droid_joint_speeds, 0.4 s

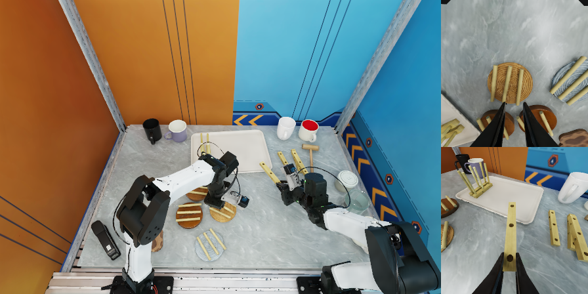R joints 11 79 26 20 -15 -10, 346 -188 88, 74 42 -52, 49 -87 0, 17. L joints -40 109 83 -60 7 72, 269 50 71, -2 -14 -99, -93 37 -3, 28. Camera -129 51 874, 65 0 -76, 0 -100 0

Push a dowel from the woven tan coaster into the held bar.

[0.00, 0.00, 0.00, 0.00, 0.00, 0.00, 1.00, -0.11, 0.05, 0.05, -0.11, -0.18, 0.00, 0.70]
